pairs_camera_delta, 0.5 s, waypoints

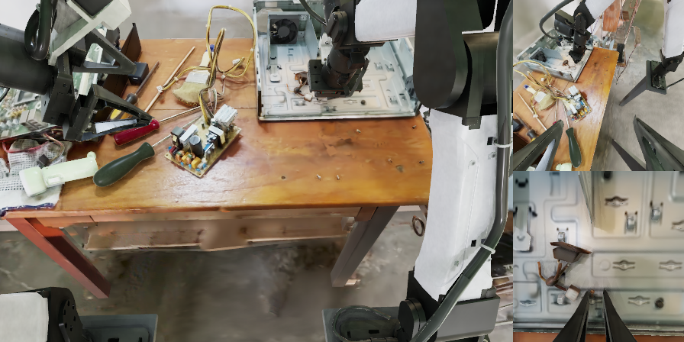R 144 -162 771, -6 23 97, 100 -3 7, 17. L -148 -95 428, 76 13 64, 34 76 -55, 91. Camera 548, 2 -58 -81

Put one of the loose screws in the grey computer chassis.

R: position x=+10 y=-14 z=-37 rotation rx=-0.7 ry=+1.8 rz=+1.0 grip=+19 | L: position x=+0 y=+0 z=+0 grip=+1
